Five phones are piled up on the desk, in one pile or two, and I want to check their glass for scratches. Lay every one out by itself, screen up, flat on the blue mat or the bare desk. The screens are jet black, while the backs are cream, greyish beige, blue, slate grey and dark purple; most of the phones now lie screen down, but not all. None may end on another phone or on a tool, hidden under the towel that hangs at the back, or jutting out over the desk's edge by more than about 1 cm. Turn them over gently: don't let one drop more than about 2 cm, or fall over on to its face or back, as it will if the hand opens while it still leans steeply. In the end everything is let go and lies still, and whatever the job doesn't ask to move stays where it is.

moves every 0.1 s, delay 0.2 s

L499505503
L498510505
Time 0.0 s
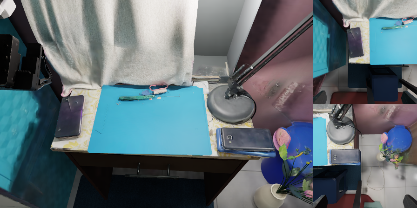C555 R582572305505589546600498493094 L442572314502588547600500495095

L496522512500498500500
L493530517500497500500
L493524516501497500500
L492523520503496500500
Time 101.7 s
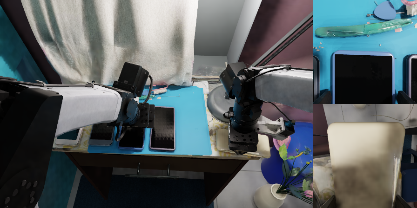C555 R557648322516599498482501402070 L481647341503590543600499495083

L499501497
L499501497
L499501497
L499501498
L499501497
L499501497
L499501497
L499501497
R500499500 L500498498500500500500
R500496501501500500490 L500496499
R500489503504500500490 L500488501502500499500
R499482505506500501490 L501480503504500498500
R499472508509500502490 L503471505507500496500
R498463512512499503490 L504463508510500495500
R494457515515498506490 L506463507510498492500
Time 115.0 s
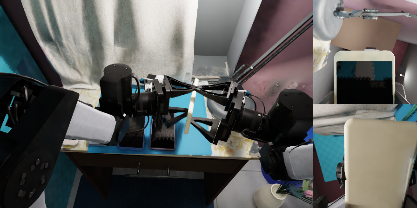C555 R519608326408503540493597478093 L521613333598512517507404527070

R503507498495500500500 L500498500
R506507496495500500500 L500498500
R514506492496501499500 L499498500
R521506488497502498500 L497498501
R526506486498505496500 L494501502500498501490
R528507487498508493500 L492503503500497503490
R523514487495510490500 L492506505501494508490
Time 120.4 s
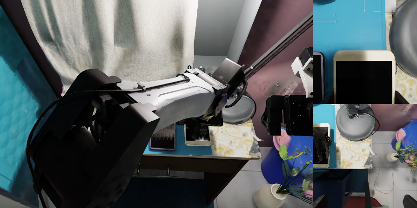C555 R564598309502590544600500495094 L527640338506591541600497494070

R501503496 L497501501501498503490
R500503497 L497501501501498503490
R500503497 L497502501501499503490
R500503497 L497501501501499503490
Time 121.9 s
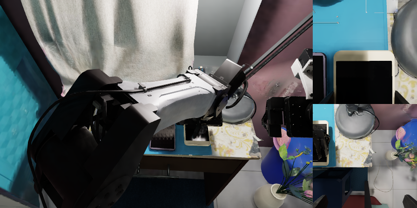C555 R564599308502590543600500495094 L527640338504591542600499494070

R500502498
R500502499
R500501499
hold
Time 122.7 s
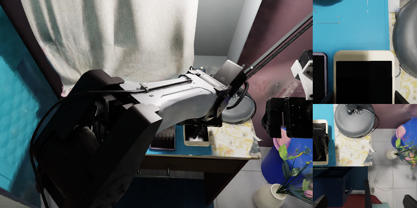C555 R564599308502591542600500494094 L526640338502591542600500494070

L501504501
L501508501
L501510501
L502510502
L502508501
L501510501
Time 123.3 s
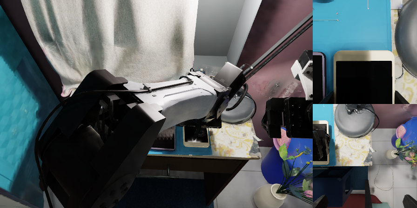C555 R564599308502591542600500494094 L527643338502591542600501494070

L500511500
L500513500
L499511499
L498509498
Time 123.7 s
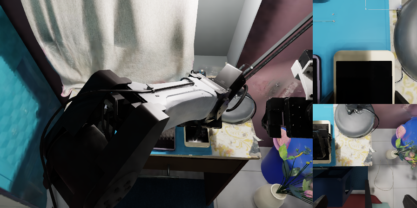C555 R564599308502591542600500494094 L527644339502591542600500494070

L497507497
L497506497
L497506497
L498505498
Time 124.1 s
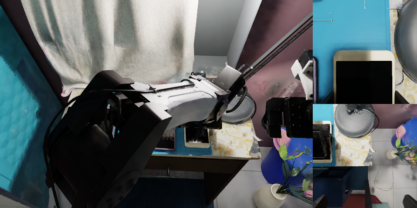C555 R564599308502591542600500494094 L527645339502591542600500494070

L498505498
L498504498
L498503498
L498504498
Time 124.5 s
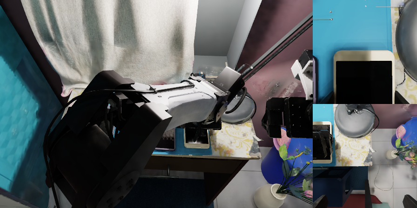C555 R564599308502591542600500494094 L527646339502591542600500494070

L498503498
L498503498
L498503498
L498503498
L498503498
L499502499
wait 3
L500500500501499499515
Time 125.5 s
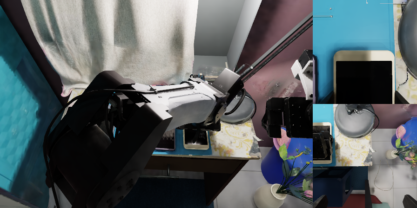C555 R564599308502591542600500494094 L527647339502591542600500494070

L500500500501499499515
L500500499500500500511
L499500498
L499500498
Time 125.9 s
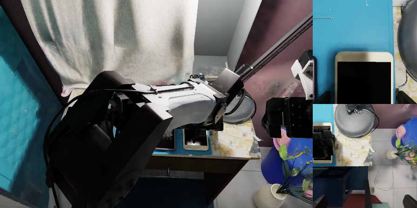C555 R564599308502591542600500494094 L527647339503590543600500495084

L499500498
L499497498500500500500
L499495498
L501488499501500498500
L502480500502500497500
L502471502504500495500
L503462503505500494500
L494457500505500494500
L484458497504500495500
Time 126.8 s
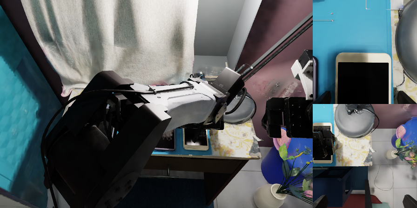C555 R564599308502591542600500494094 L527644340504589545600498495084

L470465492501500498500
L462470490499500500500
L459477490497501501500
L458480488496502502500
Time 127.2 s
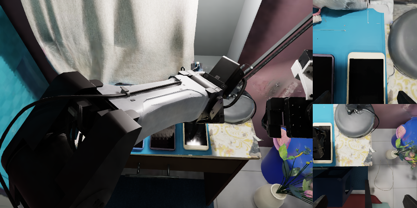C555 R564599308502591542600500494094 L522632338507587549600494496084

L459482485495503502500
L458481483495503502500
L457481482495503501500
L457480482495504501500
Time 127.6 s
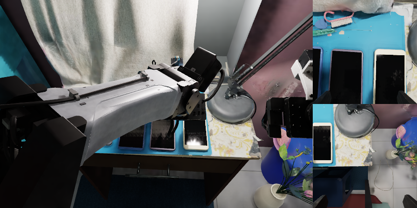C555 R564599308502591542600500494094 L511628336504588548600497498084

L458482482495504501500
L459483481495504501500
L459484480495504501500
L459484479495504501500
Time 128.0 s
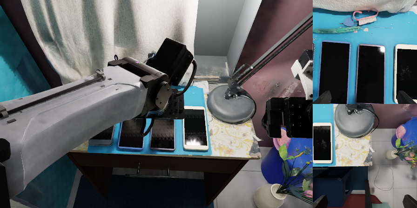C555 R564599308502591542600500494094 L495621332502588547600498499084

L459484480495505500500
L459485479495505500500
L460486479495505500500
L461486478495505500500
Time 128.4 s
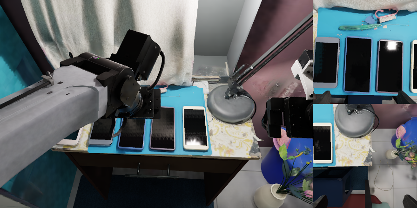C555 R564599308502591542600500494094 L481615329501589545600499500084

L462486478495506499500
L463486478495506499500
L463487477496506499500
L465487477496507499500
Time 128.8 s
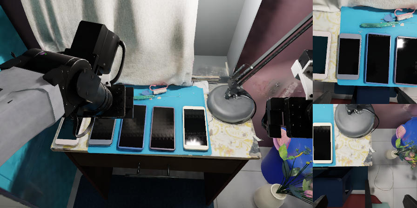C555 R564599308502591542600500494094 L467610325499590544600500501084

L466487477496507498500
L468487478497507498500
L473486481497507498500
L479485484499508497500
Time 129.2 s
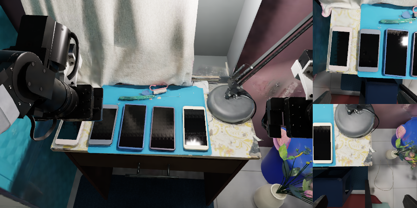C555 R564599308502591542600500494094 L454606321498590543600502501084

L485484488500508497500
L492486491501507497500
L496486492501507497500
L497487493502506497500
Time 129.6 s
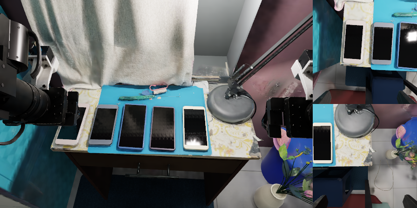C555 R564599308502591542600500494094 L444604317498592540600502500084

L496486494502505497500
L497487495502504497500
L498486496503504496500
L498488496503504496500
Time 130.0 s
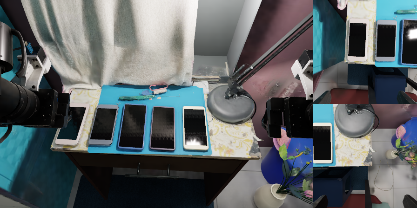C555 R564599308502591542600500494094 L441603316498592540600503498084

L498488495502504496500
L501488496503504497500
L504488497503504497500
L506490498503504497500
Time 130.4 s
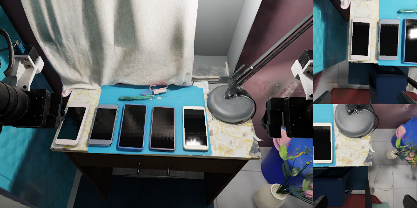C555 R564599308502591542600500494094 L438602315499592540600502498084

L506490498502503496500
L505490498503503496500
L505490499503503496500
L505491499503502497500
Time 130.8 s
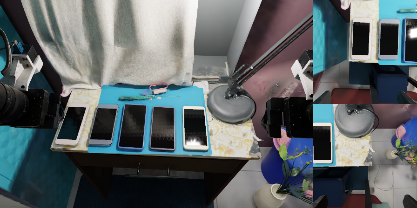C555 R564599308502591542600500494094 L438601315499592540600502497084

L506491499503502497500
L505491499503502497500
L505491499502502497500
L505491499503502497500
L505491499503502497500
L505491499503502497500
L505491499503502497500
L505491499502502497500
L506491499503502497500
L505492499502502497500
L505493499502502497500
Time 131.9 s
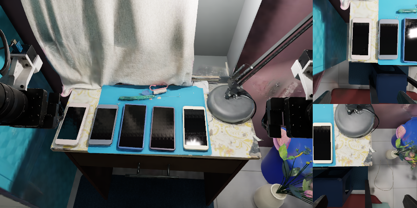C555 R564599308502591542600500494094 L438601315499592540600502497084

L504494499502502497500
L504494499502502497500
L504494499502502498500
L504494499502502498500
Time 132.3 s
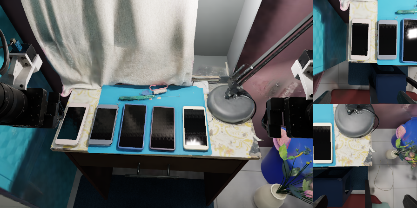C555 R564599308502591542600500494094 L438601315500591540600502496084

L503494499502502498500
L503494499502502498500
L503495499501502498500
L503495499502502498500
L503495499502502498500
L503495499501502498500
L503495499501501498500
L503495499501501498500
L503495499502501498500
L503495499502501498500
L503495499502501498500
L503495499501501498500
L503495500501501498500
L503495500
L503495500
L503496500
L503496500
L503496500
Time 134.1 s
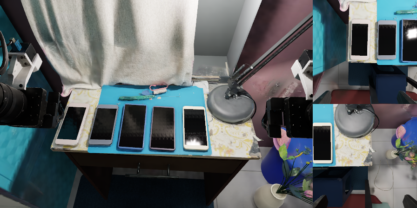C555 R564599308502591542600500494094 L439600314500591541600501496084

L503496500
L503496500
L502497500
L502498499
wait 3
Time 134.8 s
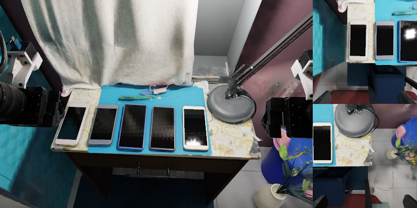C555 R564599308502591542600500494094 L439599314502591541600500495084

hold
hold
hold
hold
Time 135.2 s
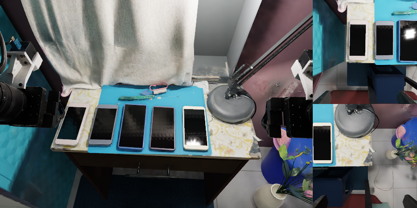C555 R564599308502591542600500494094 L439599314502591541600500495084

done
